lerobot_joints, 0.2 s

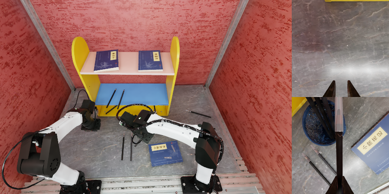R joints 60 103 89 -70 16 99, 219 -21 151, 29 -6 -95, -63 -76 -15, 7. L joints -5 89 56 -44 -1 -5, 309 281 79, 23 0 -97, -1 -100 0, 19. Camera -125 -22 855, 66 -2 -75, -3 -100 0
{"right_j1.pos": 60.0, "right_j2.pos": 102.7, "right_j3.pos": 88.5, "right_j4.pos": -69.7, "right_j5.pos": 16.0, "right_j6.pos": 99.5, "right_grip.pos": 8, "left_j1.pos": -5.5, "left_j2.pos": 88.7, "left_j3.pos": 56.4, "left_j4.pos": -44.0, "left_j5.pos": -1.4, "left_j6.pos": -4.8, "left_grip.pos": 20}

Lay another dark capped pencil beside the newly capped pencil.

{"right_j1.pos": 63.5, "right_j2.pos": 106.4, "right_j3.pos": 94.9, "right_j4.pos": -72.0, "right_j5.pos": 15.5, "right_j6.pos": 95.6, "right_grip.pos": 0, "left_j1.pos": -5.5, "left_j2.pos": 88.7, "left_j3.pos": 56.4, "left_j4.pos": -44.0, "left_j5.pos": -1.4, "left_j6.pos": -4.8, "left_grip.pos": 21}
